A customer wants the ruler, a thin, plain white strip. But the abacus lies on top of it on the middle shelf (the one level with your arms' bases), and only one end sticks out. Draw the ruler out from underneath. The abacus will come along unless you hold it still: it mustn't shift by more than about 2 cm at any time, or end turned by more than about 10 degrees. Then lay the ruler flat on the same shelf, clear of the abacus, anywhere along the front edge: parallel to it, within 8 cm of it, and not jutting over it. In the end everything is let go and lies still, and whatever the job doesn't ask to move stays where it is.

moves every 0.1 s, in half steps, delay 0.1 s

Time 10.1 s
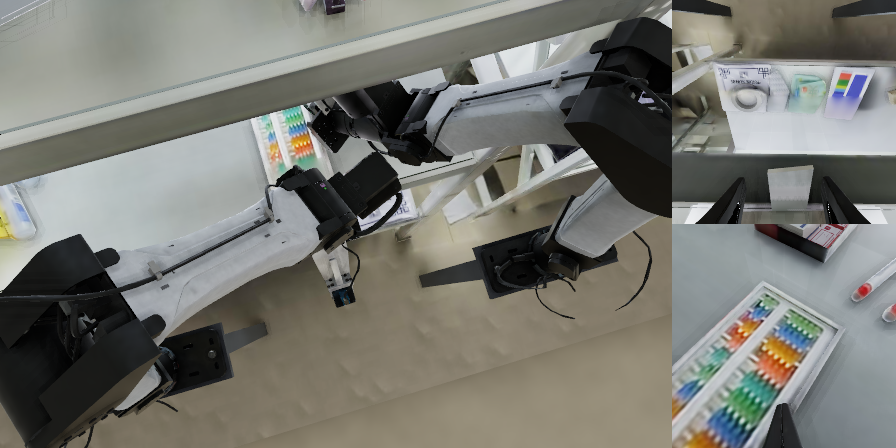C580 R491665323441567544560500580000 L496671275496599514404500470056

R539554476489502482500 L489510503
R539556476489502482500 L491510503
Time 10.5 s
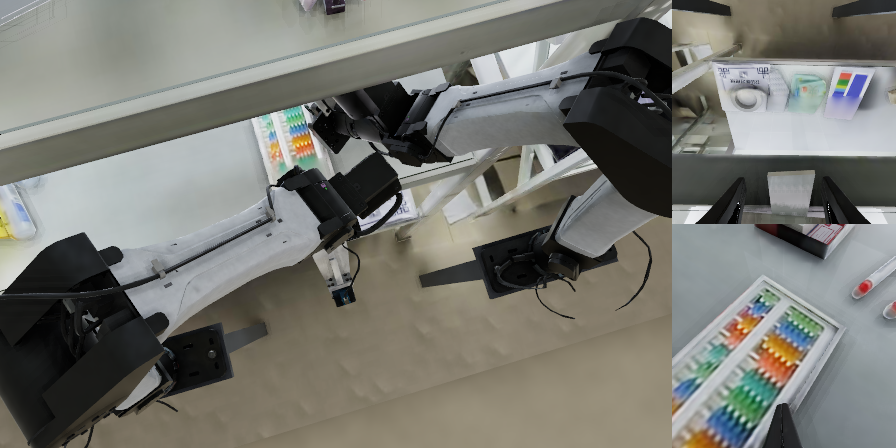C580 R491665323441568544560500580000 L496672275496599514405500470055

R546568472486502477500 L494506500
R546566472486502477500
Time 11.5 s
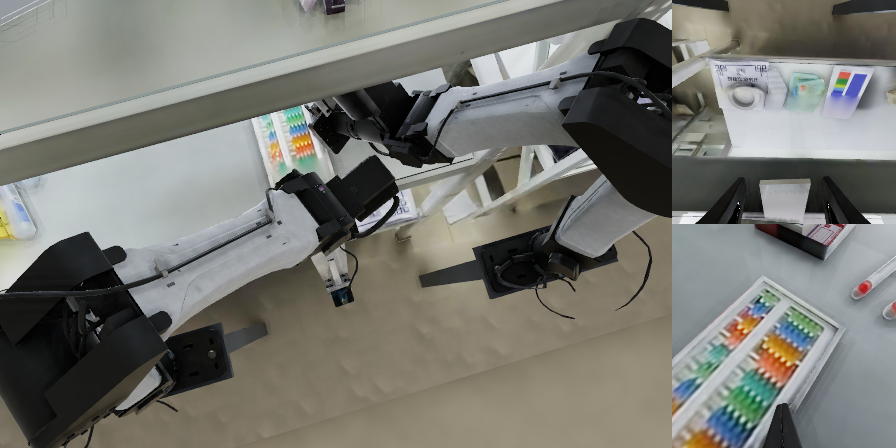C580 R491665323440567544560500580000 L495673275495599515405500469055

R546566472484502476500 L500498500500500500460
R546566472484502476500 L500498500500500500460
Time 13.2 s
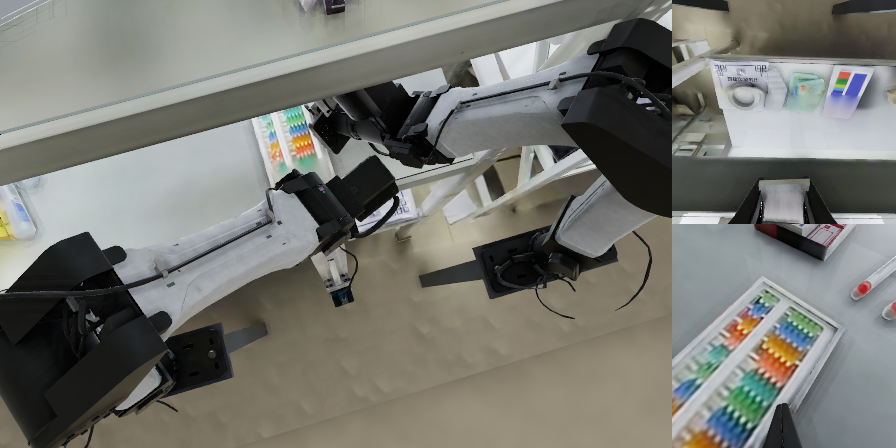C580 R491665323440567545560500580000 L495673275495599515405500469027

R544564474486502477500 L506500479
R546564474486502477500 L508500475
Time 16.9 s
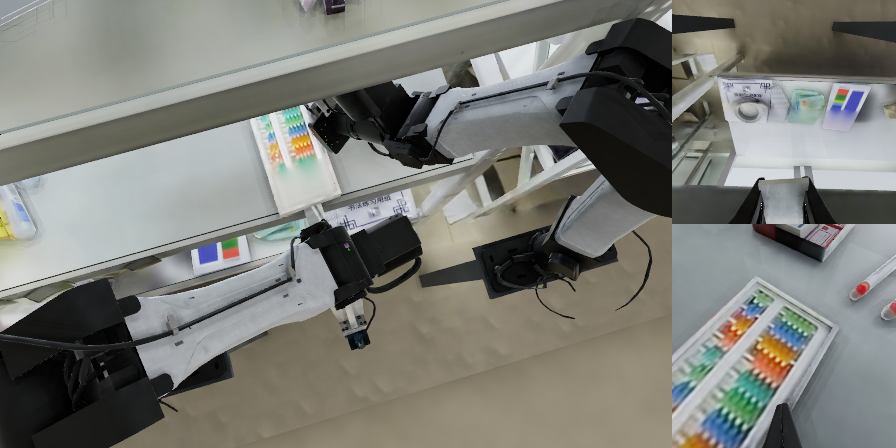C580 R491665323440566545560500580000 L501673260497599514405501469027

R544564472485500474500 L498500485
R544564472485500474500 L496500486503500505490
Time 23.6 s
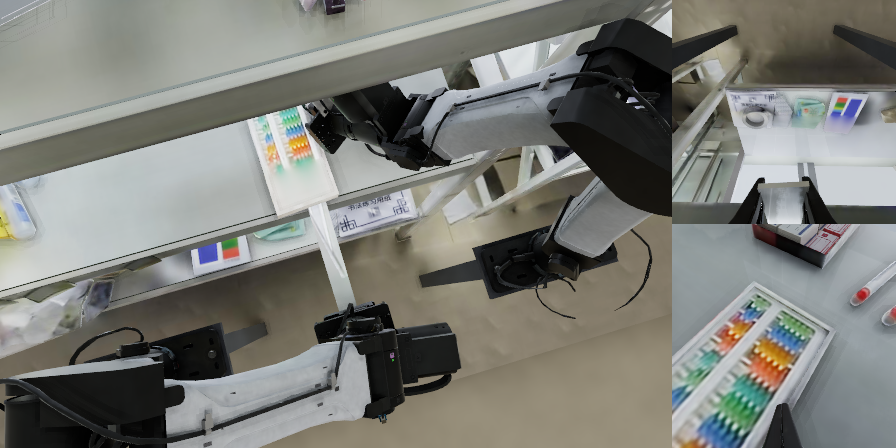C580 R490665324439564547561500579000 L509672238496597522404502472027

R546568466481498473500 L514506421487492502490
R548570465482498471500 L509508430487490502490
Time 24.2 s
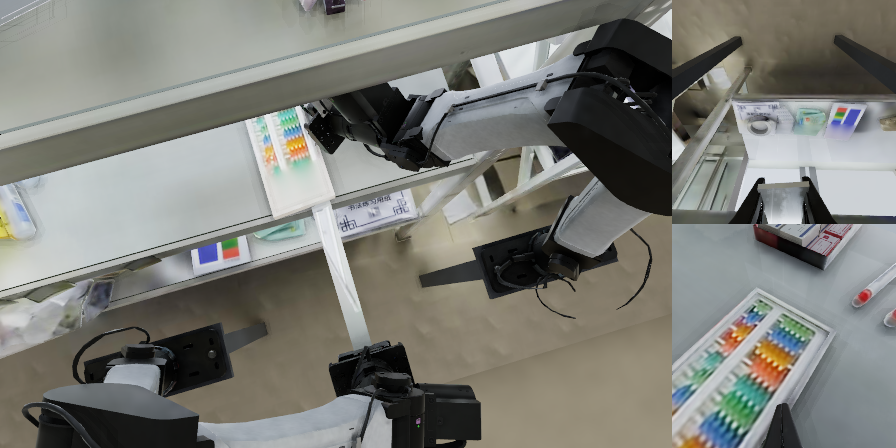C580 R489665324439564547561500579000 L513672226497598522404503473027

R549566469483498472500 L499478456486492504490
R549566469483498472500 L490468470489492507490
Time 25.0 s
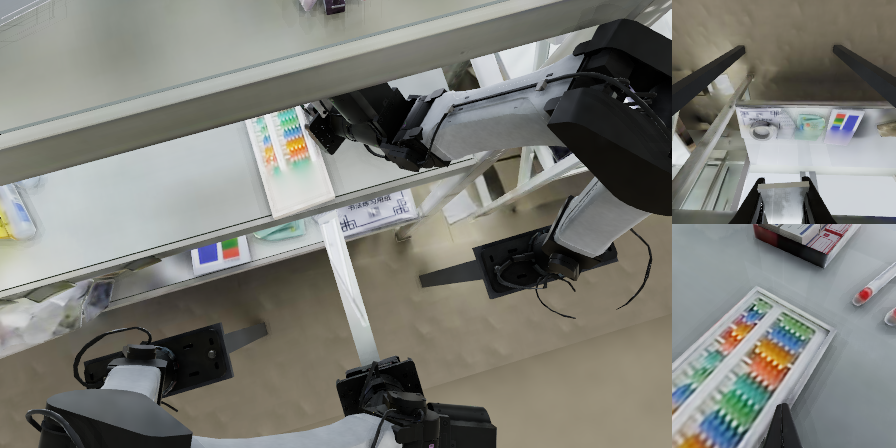C580 R489665324439564546561501579000 L516668221498598519404503472027

R547566468483498472500 L484494491494494505490
R547566468483498472500 L490494493
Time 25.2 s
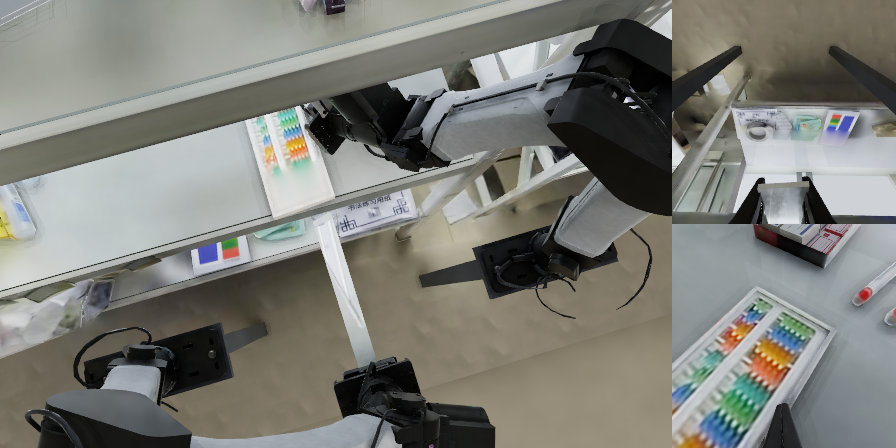C580 R489665324439564546561501579000 L514668221496598517404501471027

R549566469483498472500 L495496496
R549566469483498472500
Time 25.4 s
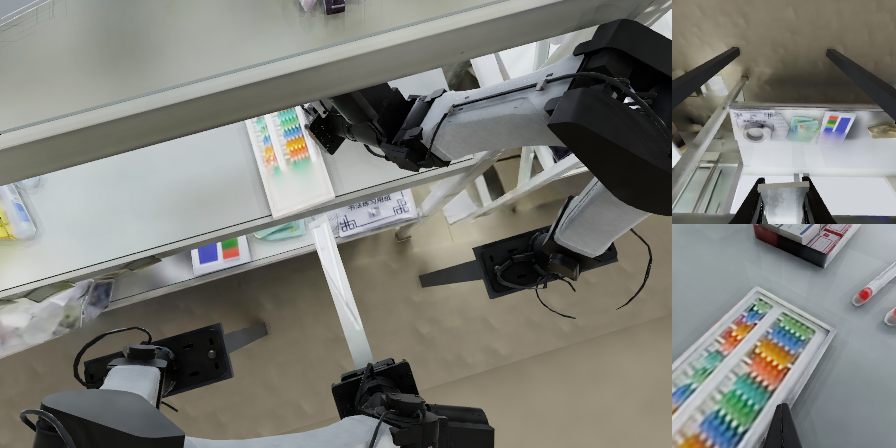C580 R489665324439564546561501579000 L514667220495599516405501470027

R549566469483498472500
R549566469483498472500
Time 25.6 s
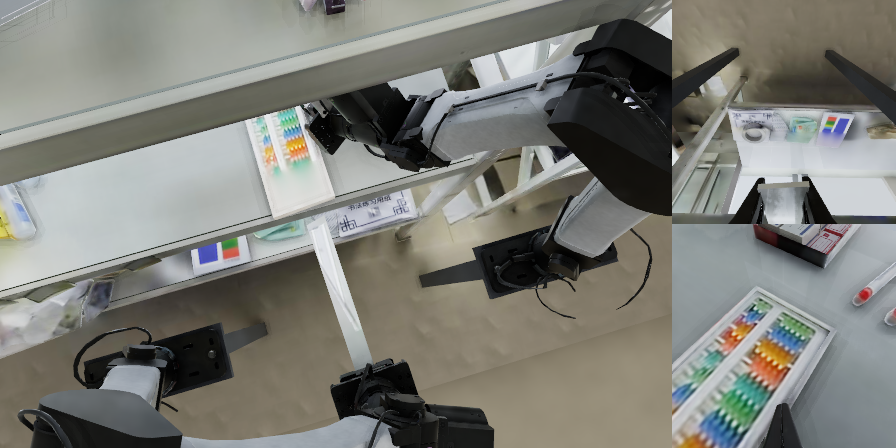C580 R489665324439564546561501579000 L513667220495599516405500469027

R547566468483498472500
R537550476486498477500 L493482502502494501490
R527536481490500484500 L487462502502486501490
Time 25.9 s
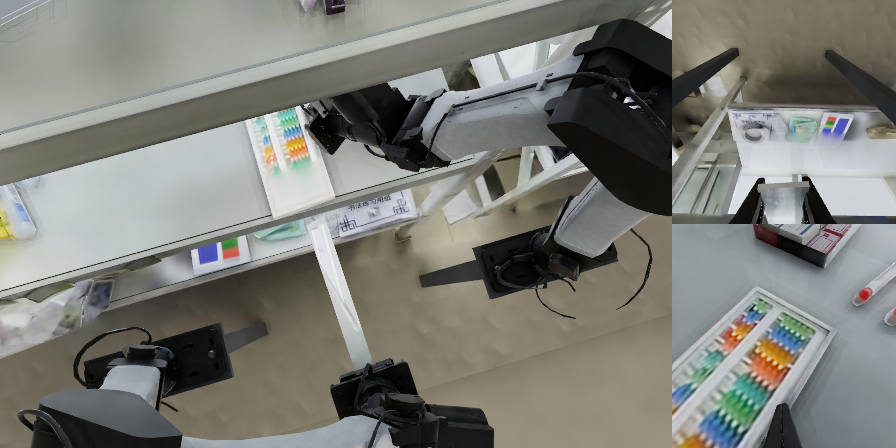C580 R489665324439564546561501579000 L513667220495599516405500469027

R518522489495500490500 L470446516500470500490
R507508496497500497500 L457438531501460498490
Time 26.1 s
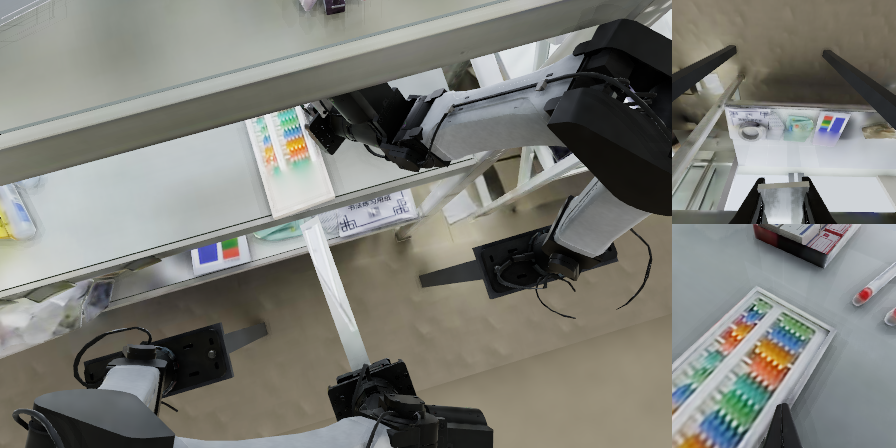C580 R489665324439564546561501579000 L512665220494599516406500466027

R507508496 L460456528500466500490
R510492495499498498500 L447474542501464504490
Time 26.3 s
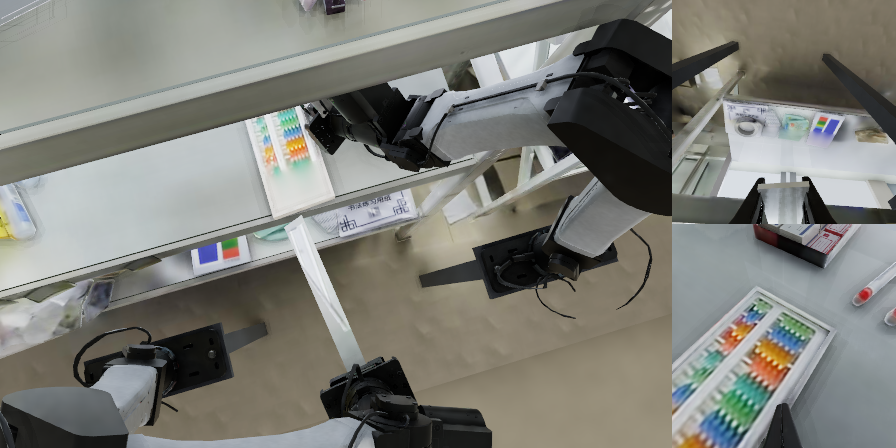C580 R489665324439564546561501579000 L510659221496599515409502458027

R511476491 L435492549500462508490
R513474491 L440500545500466508490
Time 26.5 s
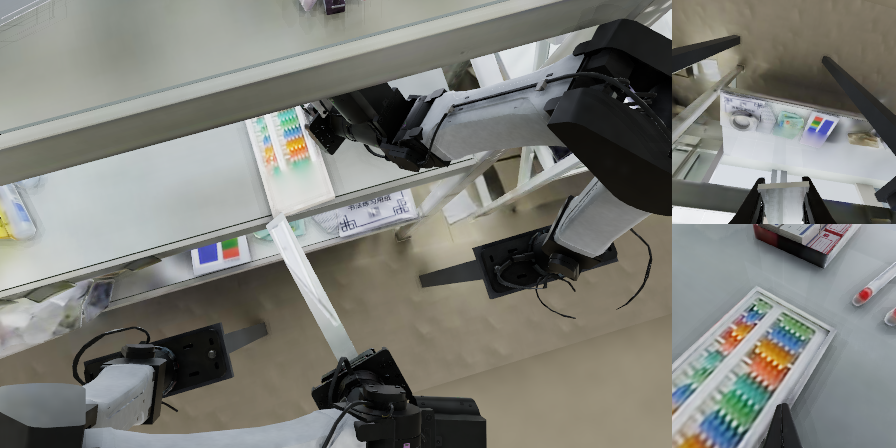C580 R490665323439564546561501579000 L506656225494599514415502448027

R526458483498496499500 L441500551501464504490
R534442477 L442502551501464502490
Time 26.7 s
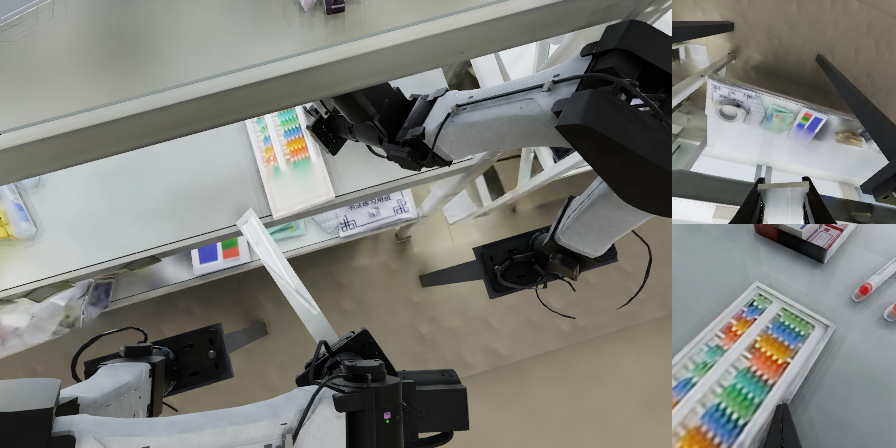C580 R491666322440566545561500580000 L502656229492599514419501442027

R529434482503496505500 L447506544499468504490
R511400493511496518528 L446506553501466502490
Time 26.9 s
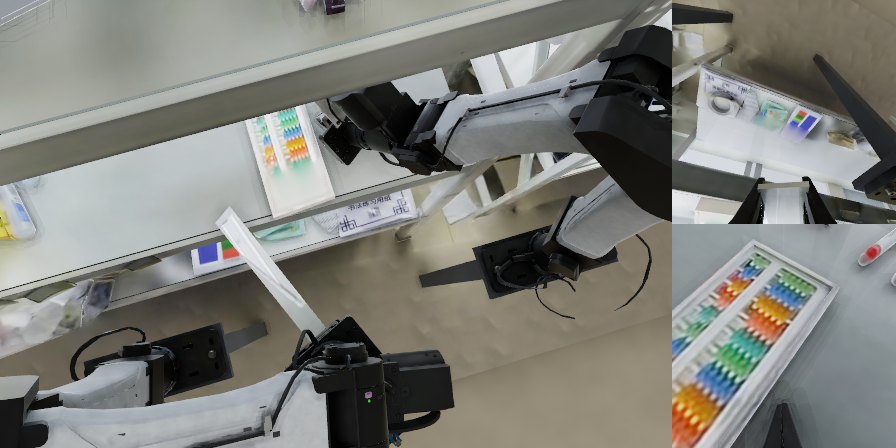C580 R498669318445573541560500580000 L498655232490599513424501435027

R506386495516494524528 L445510556502466501490
R505396497516494524519 L447512549501470502490
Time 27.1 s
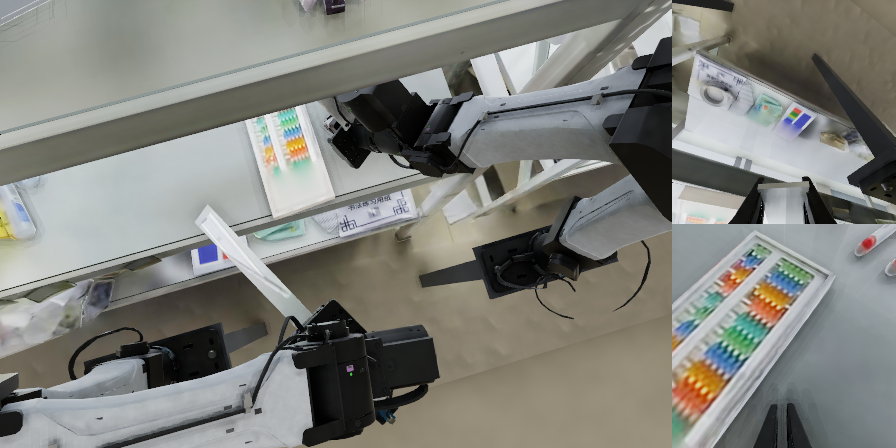C580 R500666316446574540559500580018 L494655236489599512430501428027

R509396492516494524530 L450512554502468499490
R512398489516494524530 L451514558505466497490
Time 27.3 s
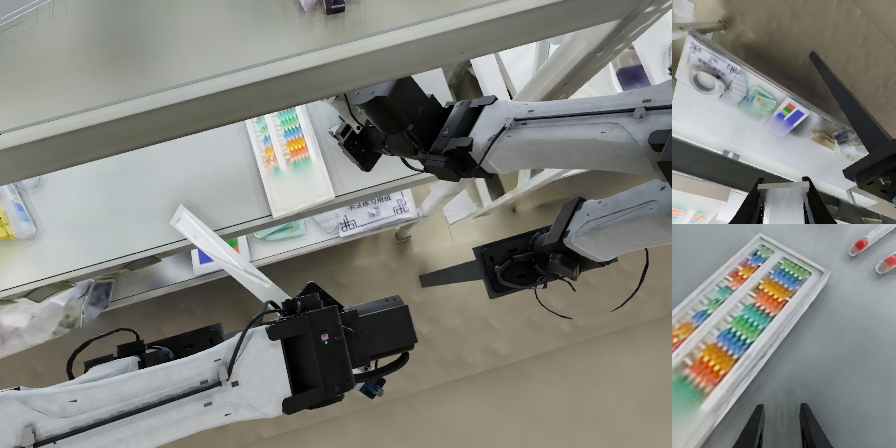C580 R503663314445574539559501581034 L489656241488599511438501422027

R509406492516494522515 L457516552505470497490
R511402491516494522529 L455516557507468498490
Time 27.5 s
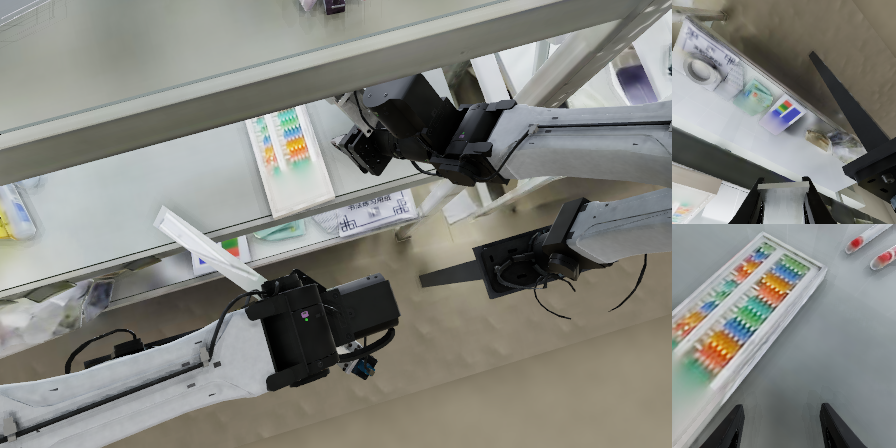C580 R508660311444573539558501582056 L484657246487599510448501415027

R516404488516494522529 L456518562509466497490
R513412491514496521516 L463516553509472499490
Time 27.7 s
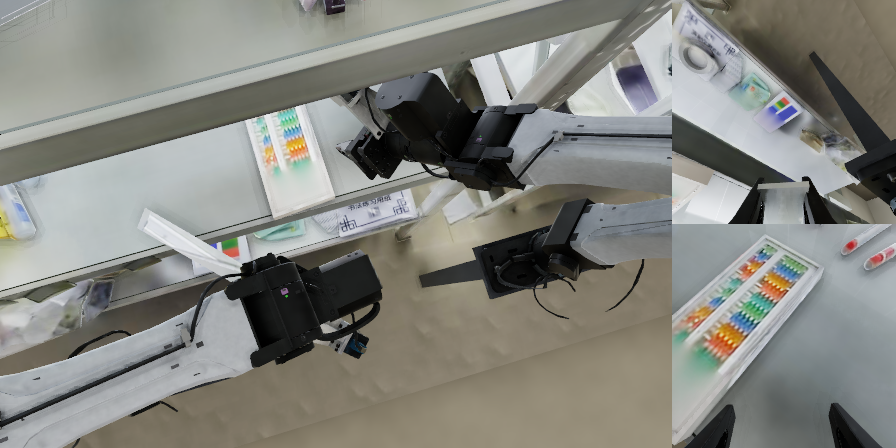C580 R510658309444573539557501582077 L482657248487599509453502412027

R516408488514494521510 L459516559511468497490
R520408483515494519510 L457518564513466498490
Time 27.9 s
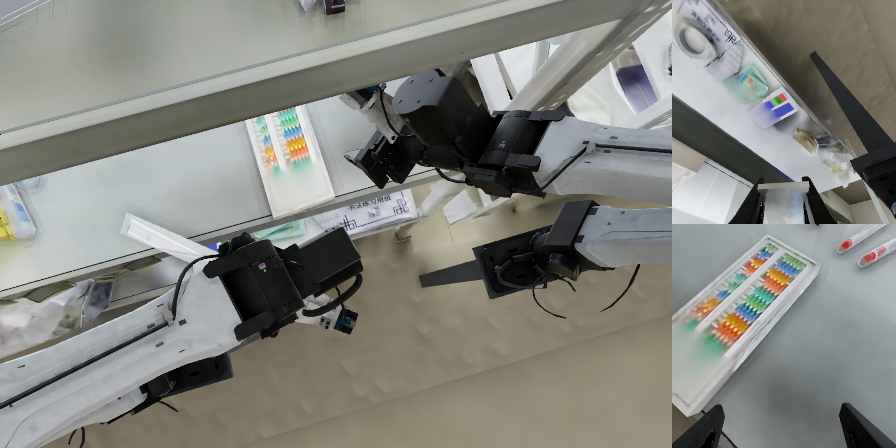C580 R513655307443573538557501582087 L478658252487599509461503408027

R514416488515494519505 L462518555511472499490
R507418490515494519500 L459518561513470500490
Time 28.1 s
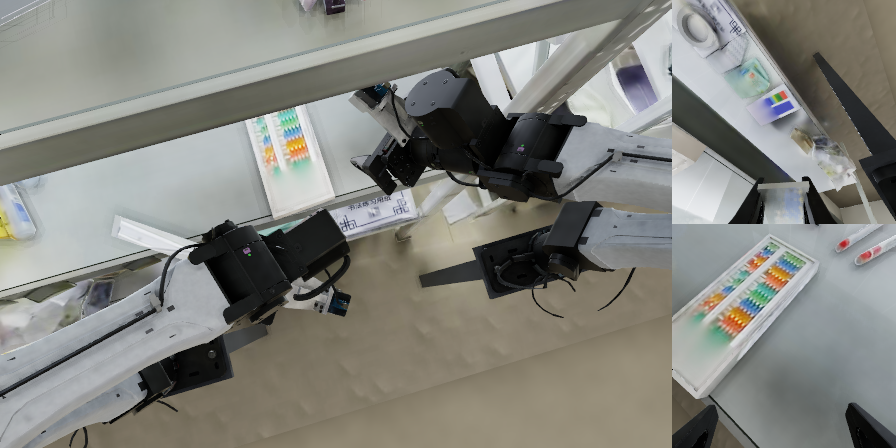C580 R516652305443572538556501583094 L475659256487599509470505405027

R504426493513496519500 L459518567515466498490
R497434497513496519500 L450522575515458500490
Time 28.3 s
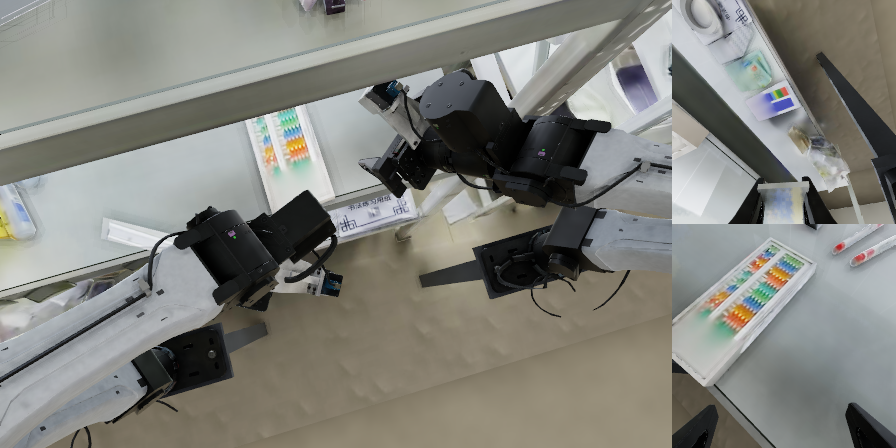C580 R519650303443573538556501583094 L472660260487599510478507403027

R486434504514496521500 L446524580516454501490
R479440508514496521500 L452526575514456502490
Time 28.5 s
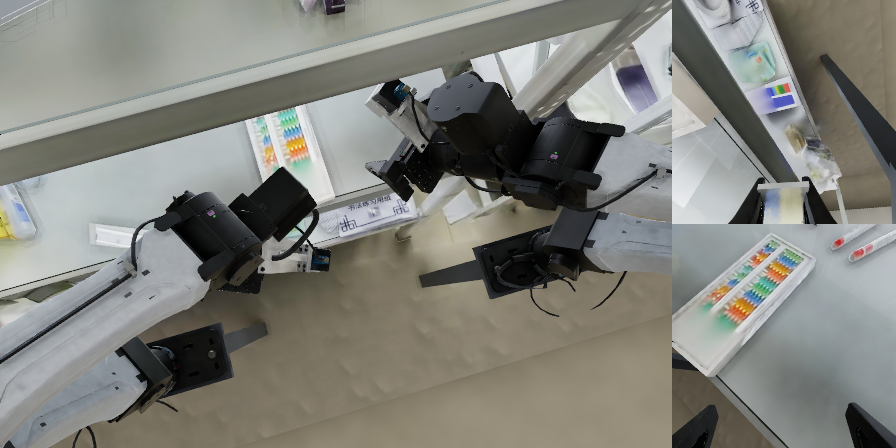C580 R521650302443573538556501583094 L468661266487599511490510401027

R476440511514496521500 L455530566509458505490
R473438513516496524500 L466526550506468506490
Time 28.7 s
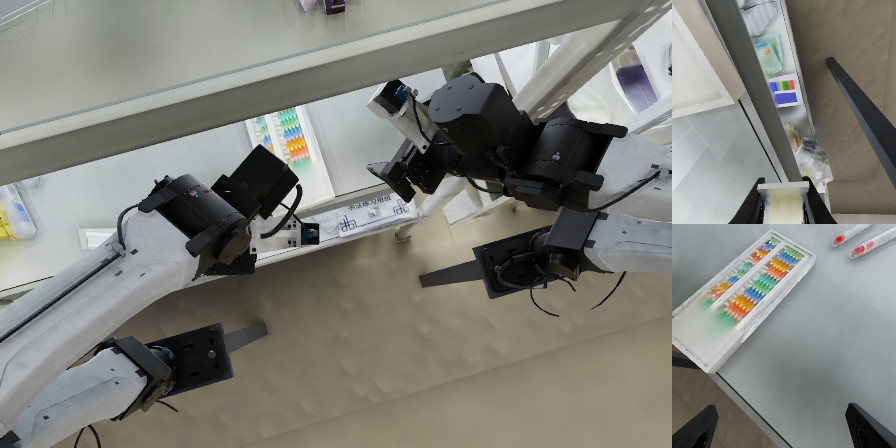C580 R521650302444574537556501583094 L464662271486598512503512401027

R473436515516496524500 L474522544507472504490
R473438515516496524500 L480516544508474502490
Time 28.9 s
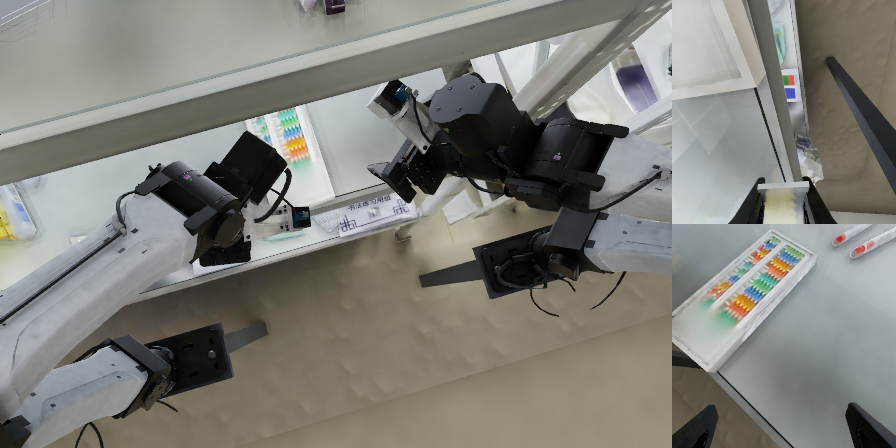C580 R521649302443573537555501583094 L461664273484598510511512401027

R475448513513498519500 L482514545508474502490
R479462513510500514500 L485514543507476504490
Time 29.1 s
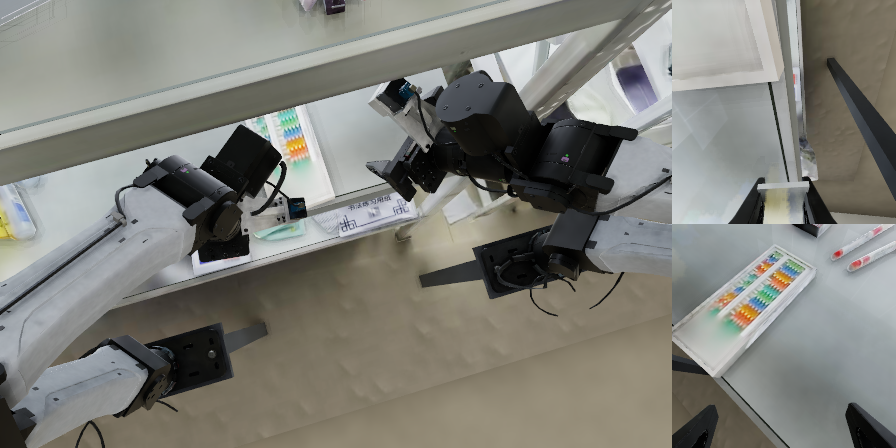C580 R520646302439570539554501584094 L460665275483598510517512402027

R484474510505500510500 L489510534505482504490
R489480507505500506500 L491512529505488504490
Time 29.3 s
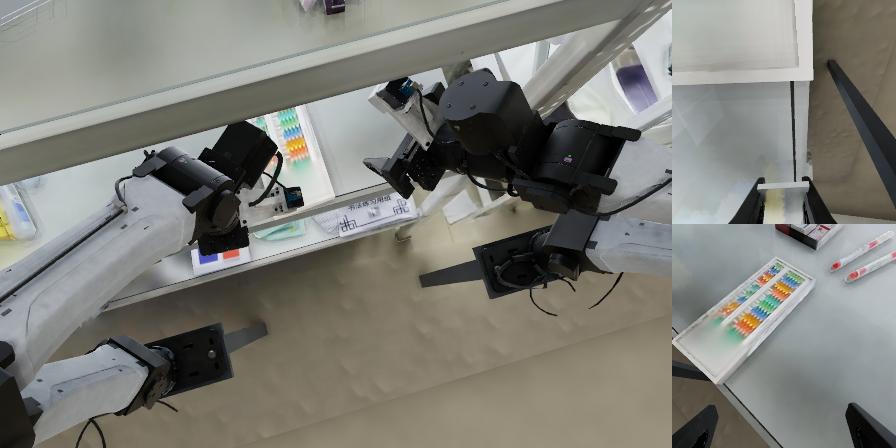C580 R519644303437567540554501584094 L459666277483598509523513403027

R494486505 L490516526505492504490
R497494503 L490520526505494504490
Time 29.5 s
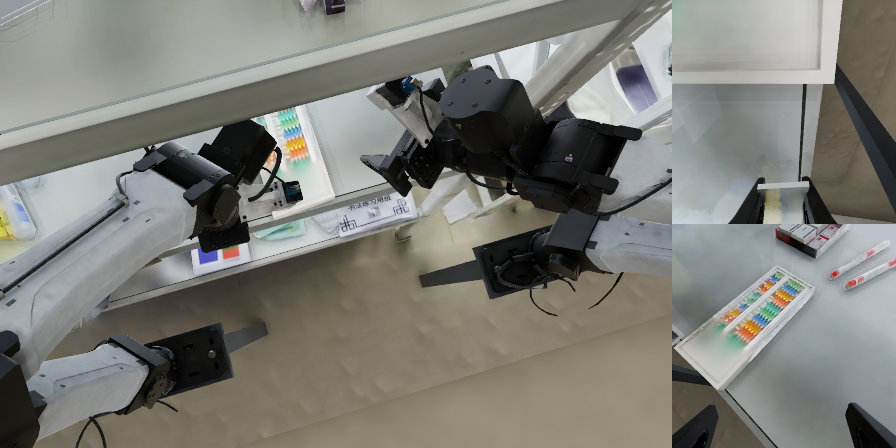C580 R518643303436565541554501584094 L459666278483598509525513404027

L488522526505494504490
R502504499 L489520524505496504490
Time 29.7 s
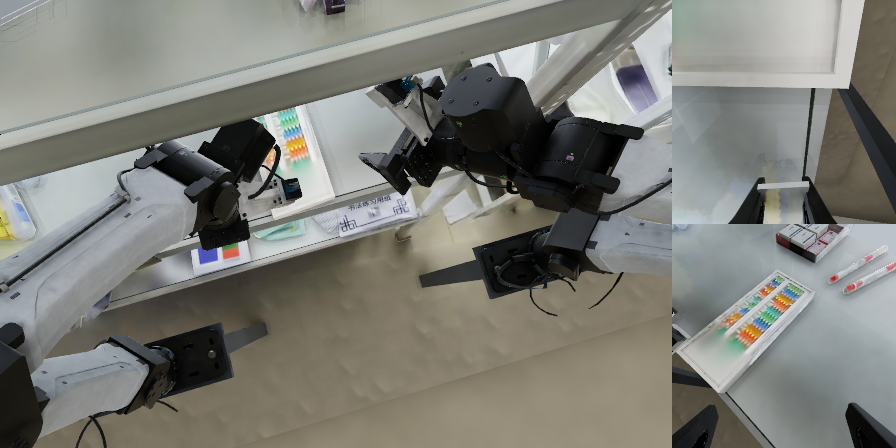C580 R517642303435565541554501584094 L458667279482598509526513404027

R502504499 L492516519
R502504499 L493516515
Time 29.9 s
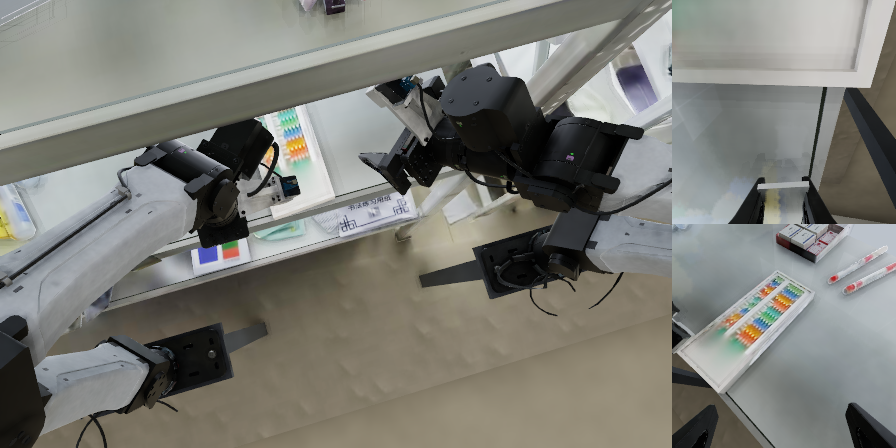C580 R517642303435565541554501584094 L457668280482598509527514405027

R502504499 L494514513
R502504499 L495514511
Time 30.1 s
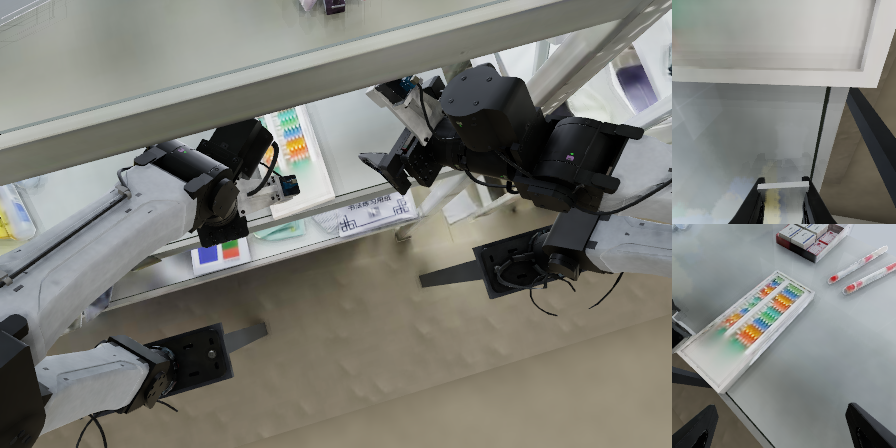C580 R517642303435565541554501584094 L457668280481598510527515405027

R502504499 L495514511
R502504499 L495514511
R502504499 L495512509
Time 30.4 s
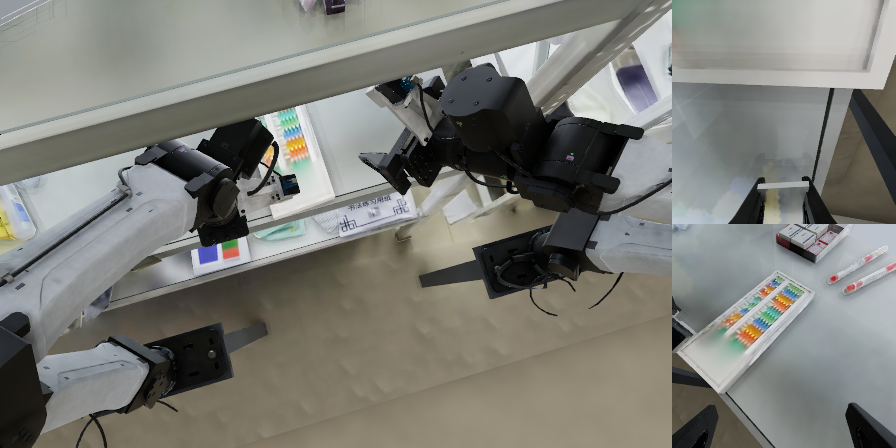C580 R517642303435565541554501584094 L457668281481598510527515405027

R502504499 L498508508
R502504499 L499506504
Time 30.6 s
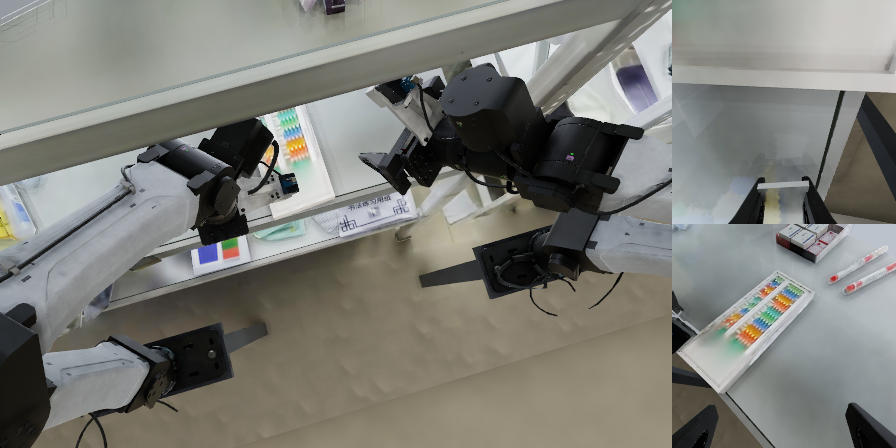C580 R517642303435565541554501584094 L457669281480597510528516405027

R502504499 L501504502
hold
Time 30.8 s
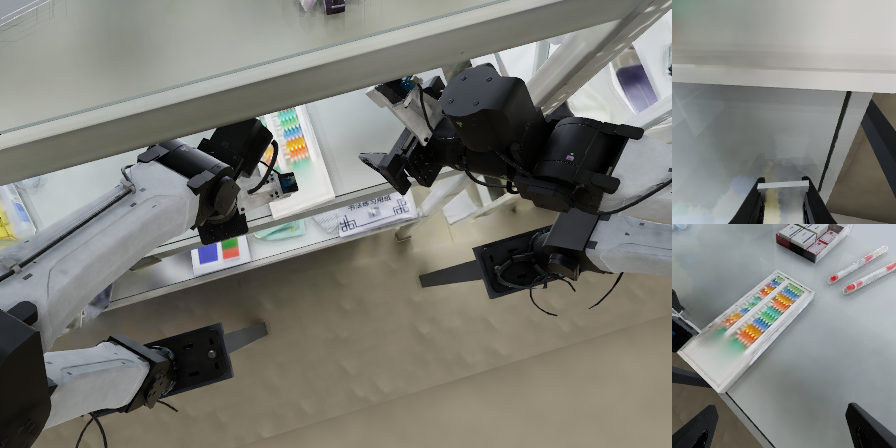C580 R518642303436565541554501584094 L456669282479597511528516405027

hold
hold
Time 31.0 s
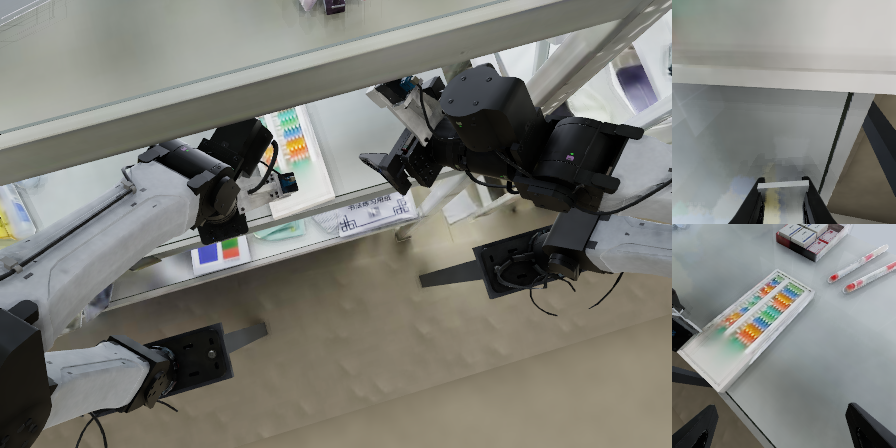C580 R518642303436565541554501584094 L456669282479597511528516405027

hold
L502500499498500499514
L502500499498500499511
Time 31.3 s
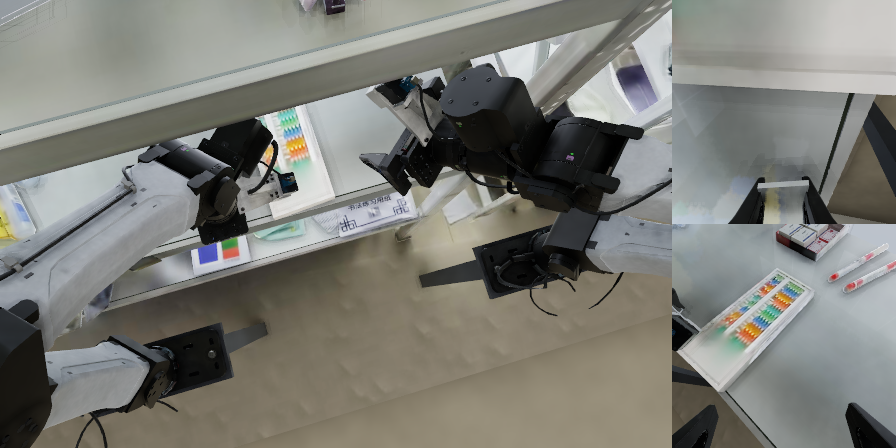C580 R518642303436565541554501584094 L456669282479597511528516405027

L502500499498500499510
L497498495
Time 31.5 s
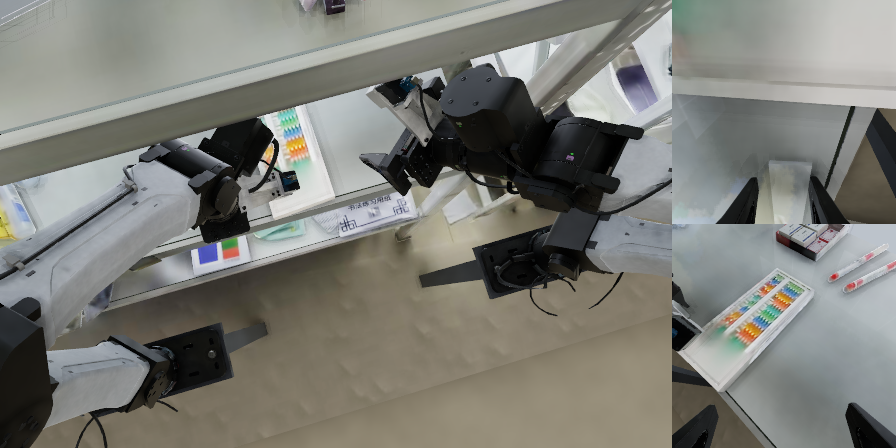C580 R518642303436565541554501584094 L457670283481597512528517406038

L495496494
L495496494
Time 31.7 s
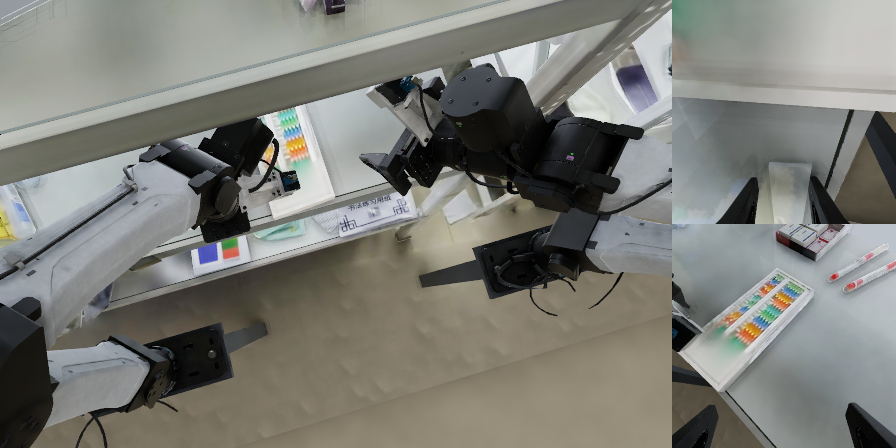C580 R518642303436565541554501584094 L457670283481598512528517405038

L495496494497500503505
L497494497499500502505
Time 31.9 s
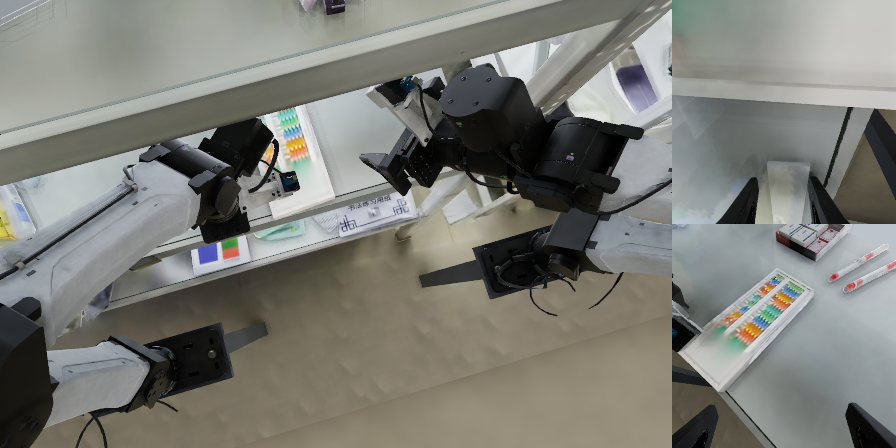C580 R518642303436565541554501584094 L457670282481598511528516405039

L498484499499500502513
L500474500500500500510
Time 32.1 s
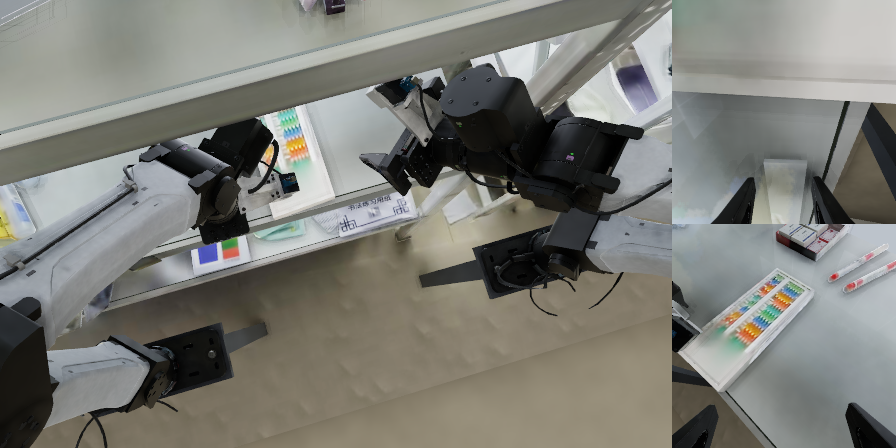C580 R518642303436565541554501584094 L457670282480598510528515405045

L505458489502500501523
L507448477502500499519
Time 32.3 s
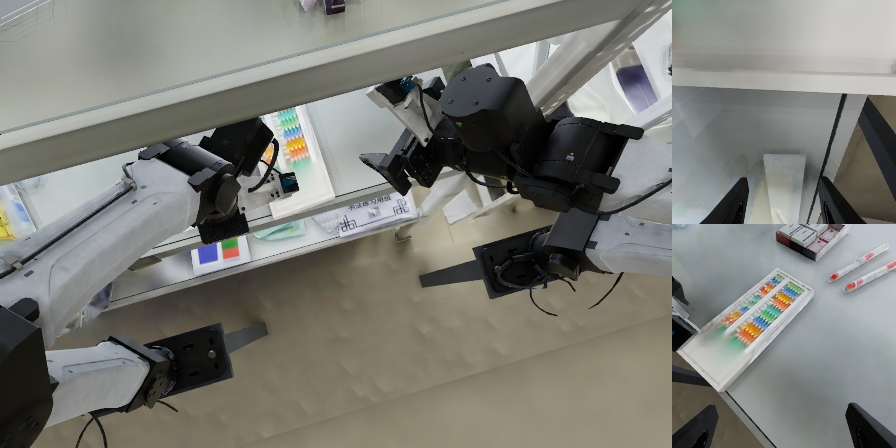C580 R518642303436565541554501584094 L457669281480598509528514405056

L509446450504500499529
L513450431504498499520
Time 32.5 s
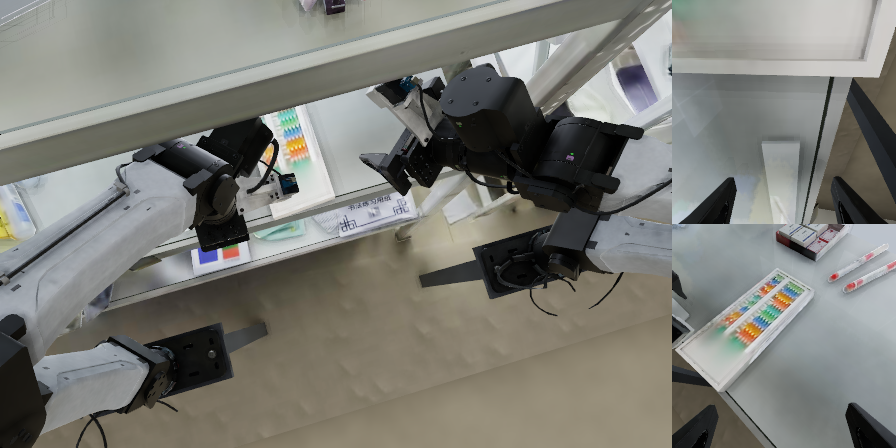C580 R518642303436565541554501584094 L457665280480598509527515405075

L511464430502496501510
L502468419498492501505
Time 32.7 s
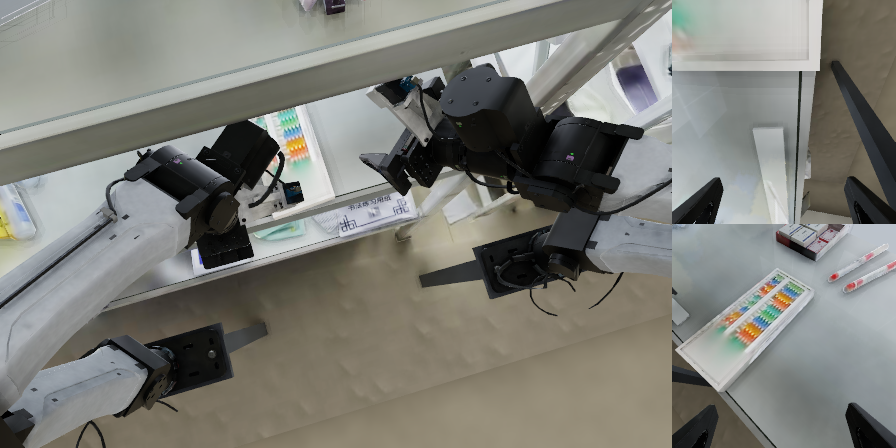C580 R518642303436565541554501584094 L460661276482598512525517405089

L497466415497490503505
L494452425498492501500
